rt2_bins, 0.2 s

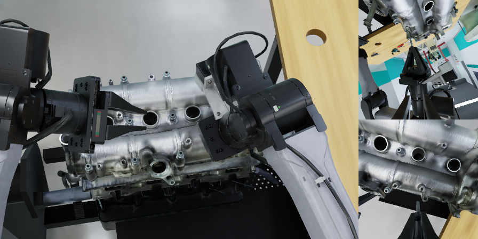R 315 -82 272, 29 15 -95, 43 -90 -1, 9. L 297 52 371, 15 -85 -51, 92 -8 39, 19. Camera 0 2 987, 44 -2 -90, -1 -100 1

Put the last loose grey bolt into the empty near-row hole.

0 128 128 127 128 129 128 255 128 128 128 128 128 128 199
